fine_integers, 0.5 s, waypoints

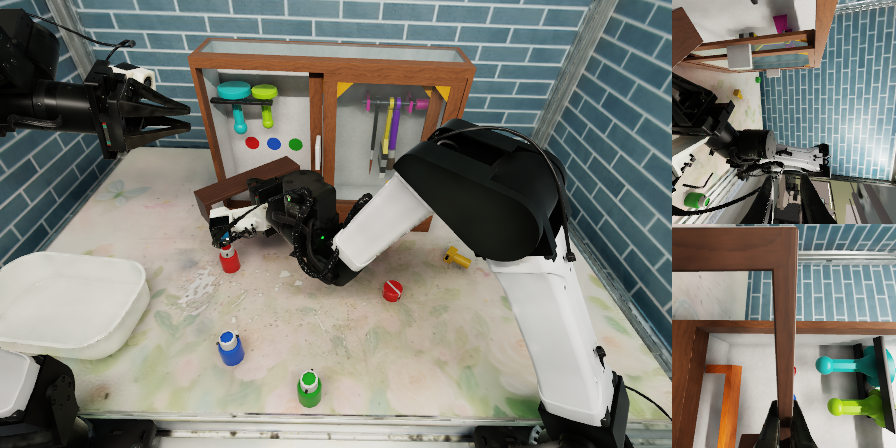R 390 131 145, 77 63 -3, 2 3 100, 8. L 302 187 315, 25 -95 -19, -1 -20 98, 21. Camera -118 -12 522, 74 -2 -68, 1 -100 3
38986,13119,14527,8060,17289,16622,797,30159,18717,31488,17605,1686,2332,2146

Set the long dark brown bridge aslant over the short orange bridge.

42786,9435,15004,8793,16363,16258,0,30159,18717,31489,17620,1695,2329,2152
